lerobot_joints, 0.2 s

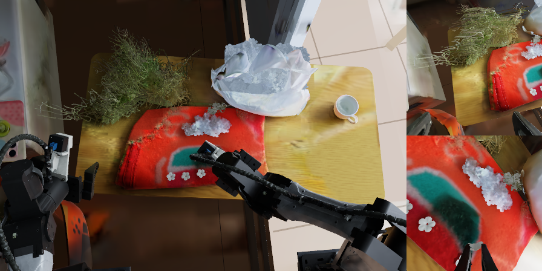R joints 52 91 45 -9 19 -5, 273 -50 70, 60 24 -76, 67 -67 32, 14. L joints 9 48 40 -37 21 19, 265 292 186, 71 -25 -66, -32 -95 1, 93. Camera 4 30 1124, 31 -2 -95, -8 -100 0
{"right_j1.pos": 52.4, "right_j2.pos": 90.5, "right_j3.pos": 45.1, "right_j4.pos": -8.7, "right_j5.pos": 19.4, "right_j6.pos": -5.2, "right_grip.pos": 15, "left_j1.pos": 9.3, "left_j2.pos": 48.4, "left_j3.pos": 40.3, "left_j4.pos": -36.7, "left_j5.pos": 20.9, "left_j6.pos": 18.8, "left_grip.pos": 100}

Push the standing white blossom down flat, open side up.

{"right_j1.pos": 58.7, "right_j2.pos": 89.9, "right_j3.pos": 36.9, "right_j4.pos": 11.8, "right_j5.pos": 31.0, "right_j6.pos": 7.4, "right_grip.pos": 11, "left_j1.pos": 9.3, "left_j2.pos": 48.4, "left_j3.pos": 40.3, "left_j4.pos": -36.7, "left_j5.pos": 20.9, "left_j6.pos": 18.8, "left_grip.pos": 100}
